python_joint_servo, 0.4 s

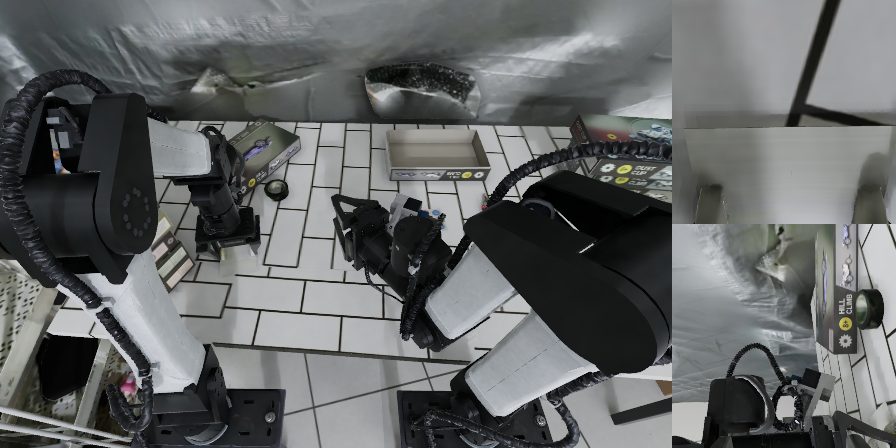R joints 31 90 7 79 -6 90, 292 4 137, 80 59 -8, -7 -4 -100, 50. L joints 4 103 58 -45 0 -7, 293 209 13, 0 0 -100, 19 -98 0, 69. Camera -83 -4 580, 62 2 -79, 1 -100 -2
right.servo_j([0.538, 1.572, 0.122, 1.371, -0.101, 1.563])
right.gripper.move(0.050)
left.servo_j([0.065, 1.793, 1.011, -0.792, -0.003, -0.127])
left.gripper.move(0.069)

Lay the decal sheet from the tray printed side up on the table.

right.servo_j([0.539, 1.557, 0.124, 1.355, -0.097, 1.562])
right.gripper.move(0.080)
left.servo_j([0.054, 1.752, 1.072, -0.902, -0.002, -0.187])
left.gripper.move(0.065)
